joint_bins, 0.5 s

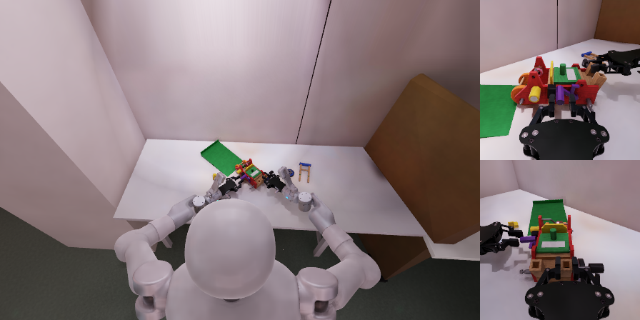R joints 41 44 -58 -78 55 0 16, 603 -128 80, 71 67 -21, 69 -73 -1, 18. L joints -50 35 80 -74 -62 -16 -7, 587 14 69, 68 -73 -8, -73 -68 1, 23. Camera -122 -31 1109, 63 4 -78, 4 -100 -1

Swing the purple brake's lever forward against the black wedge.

128 128 128 128 128 128 128 13 130 137 128 118 128 127 130 85
